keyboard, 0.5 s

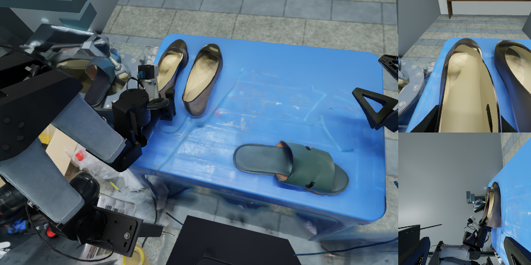R 260 390 257, -68 1 74, 0 100 -2, 91. L -172 534 368, 17 38 91, 98 1 -18, 57. Camera 708, -12 91 40, 99 13 0

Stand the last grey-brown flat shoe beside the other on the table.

L> d1 r1 z24
